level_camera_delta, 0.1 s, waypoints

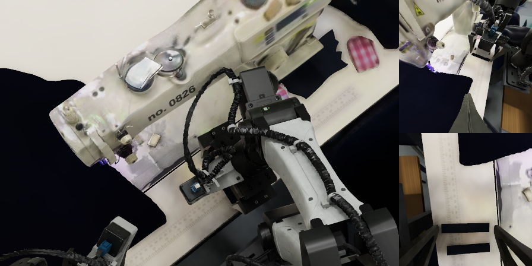R 37 984 178, -37 91 -15, -52 -7 85, 93. L -107 896 67, 43 58 70, 85 0 -52, 0. Camera 1005, 0 97 25, 100 0 0

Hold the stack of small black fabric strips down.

R499484511513501504501 L500500500499500499500
